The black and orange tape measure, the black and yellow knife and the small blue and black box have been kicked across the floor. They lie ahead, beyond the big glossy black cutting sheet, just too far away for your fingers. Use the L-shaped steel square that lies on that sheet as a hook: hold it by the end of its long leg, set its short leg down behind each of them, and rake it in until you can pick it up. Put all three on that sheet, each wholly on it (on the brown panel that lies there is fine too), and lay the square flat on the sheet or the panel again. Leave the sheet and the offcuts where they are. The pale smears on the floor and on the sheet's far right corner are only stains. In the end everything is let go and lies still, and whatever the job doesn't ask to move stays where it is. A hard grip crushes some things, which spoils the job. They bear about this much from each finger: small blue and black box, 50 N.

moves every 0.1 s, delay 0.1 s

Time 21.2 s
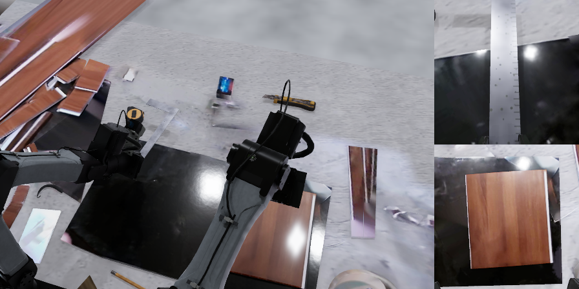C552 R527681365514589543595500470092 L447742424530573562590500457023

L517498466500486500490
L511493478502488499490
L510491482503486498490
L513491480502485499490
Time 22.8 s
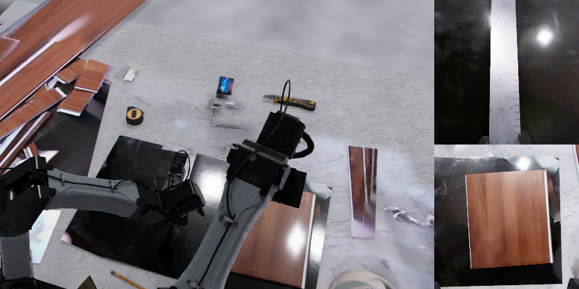C552 R527681365514589543595500470092 L476744388510581559598501482023

L512510484505490499490
L507512489505492499490
L502510496506493499490
L499509500506494499490
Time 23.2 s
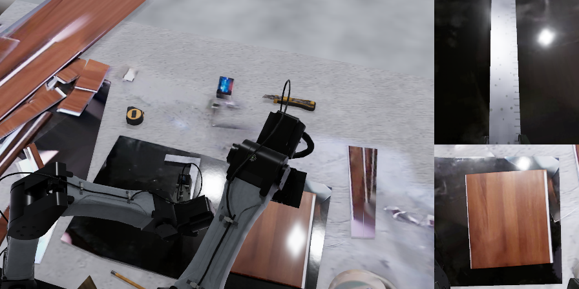C552 R527681365514589543595500470092 L480750383506581558599502487023

L500508500507496499490
L498506500506497500490
L495508500505497502490
L494509500504498502490
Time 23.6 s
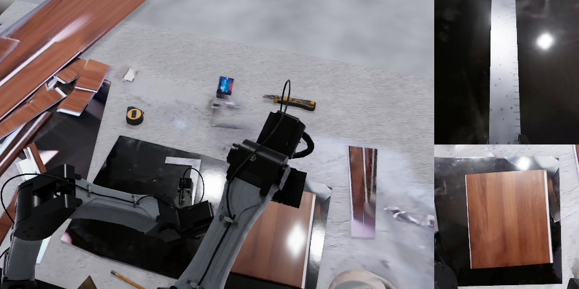C552 R527681365514589543595500470092 L481752383507580560599500489023

L493511500504498502490
L492513499503498502490
L491513498503498503490
L489512497502498503490
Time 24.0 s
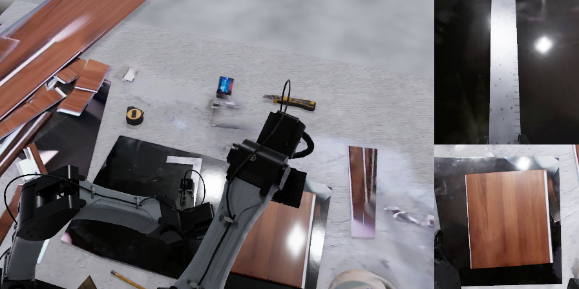C552 R527681365514589543595500470092 L483753384508578562599499489023

L488511496501498504490
L488510496501498503490
L488510496501499503490
L488510496501499503490
L488510496501499504490
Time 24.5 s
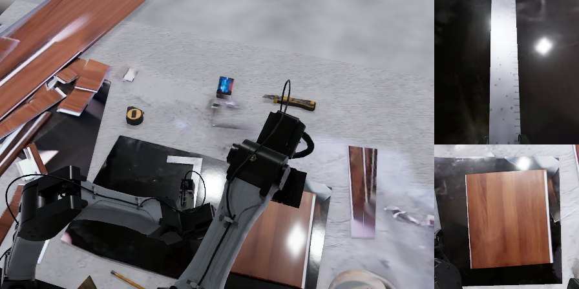C552 R527681365514589543595500470092 L483753384508578562599499489023

L488510496501499504490
L488510496501499504490
L488510496501499504490
L488510496501499504490
L488510496501499504490
L489509497501498503490
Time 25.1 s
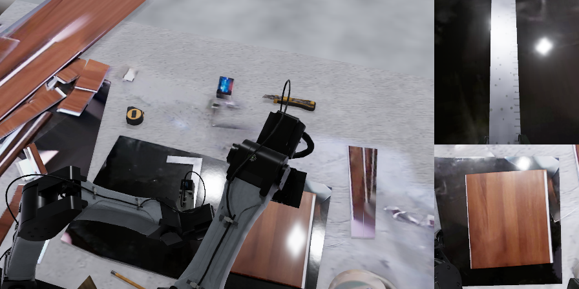C552 R527681365514589543595500470092 L482754384507577563599500489023

L491507498
L493506498
L494505499
L494505499
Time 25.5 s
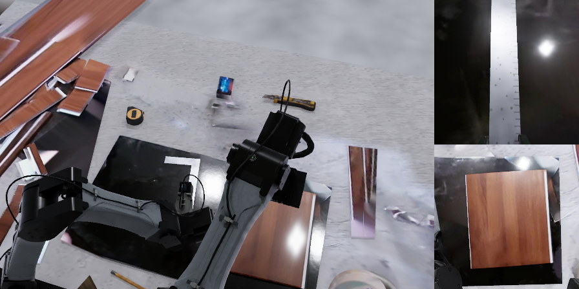C552 R527681365514589543595500470092 L481755383506577564599500490023

L494505499
L494505499
L494505499
L494505499
L495504499
L496503499
L498502499
